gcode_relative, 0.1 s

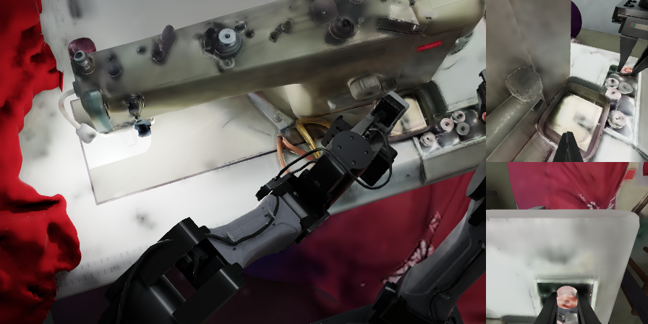R 253 -515 18, 5 2 -100, -100 0 -5, 20. L 286 -348 33, 46 -81 -37, -87 -49 0, 0. Camera 19 -36 989, 27 -9 -96, -30 -95 0

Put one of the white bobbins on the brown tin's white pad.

T1 G91 G1 X2.2 Y6.9 Z9.6 A0.7 B-1.6 C0.1 S15.5
T2 G91 G1 X0.0 Y-0.4 Z0.0
